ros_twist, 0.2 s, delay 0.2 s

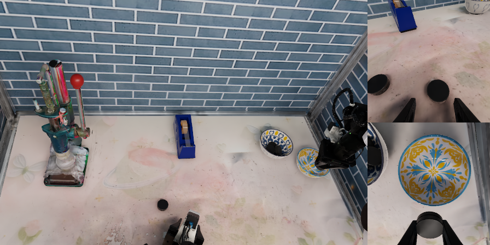R 445 -437 113, 11 3 -99, -32 -95 -6, 33. L 305 15 25, 82 -41 -39, -45 -89 0, 52. Camera 3 194 888, 61 -19 -77, -12 -98 14

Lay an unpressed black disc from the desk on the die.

right_twist: {linear: {x: 0.000, y: 0.000, z: 0.000}, angular: {x: 0.00, y: 0.00, z: 0.00}}
right_gripper: {position: 0.020}
left_twist: {linear: {x: 0.015, y: -0.012, z: -0.003}, angular: {x: -0.01, y: -0.02, z: 0.00}}
left_gripper: {position: 0.052}
